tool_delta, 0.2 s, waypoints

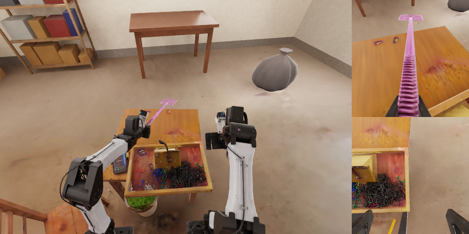R 188 574 400, -3 88 48, 100 1 4, 95. L -170 702 604, 26 53 81, 95 1 -31, 21. Camera 876, 0 72 70, 100 0 0

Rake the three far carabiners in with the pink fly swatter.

L492505497500484499479
